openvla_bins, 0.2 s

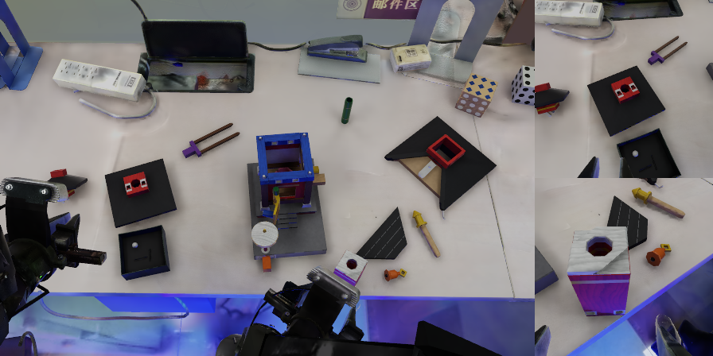R 106 193 792, 50 -35 79, 82 49 -30, 64. L -279 60 699, 13 -43 89, 99 13 -9, 16. Camera 862, -1 -48 -88

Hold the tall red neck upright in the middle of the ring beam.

130 127 131 127 127 128 187 128 128 128 128 128 128 43
